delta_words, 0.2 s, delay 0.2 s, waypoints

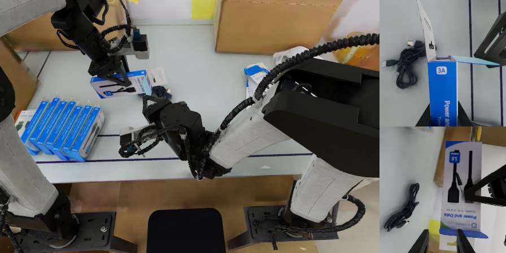R -99 430 354, -57 18 81, -21 -98 7, 32. L -161 400 413, 43 90 -1, 4 -3 -100, 22. Camera 554, 2 83 55, 100 -2 0

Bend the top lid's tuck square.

R right 6 up 24 away 8 tipaway 2 tipleft 3 close 1 L near 3 cw 1 close 3
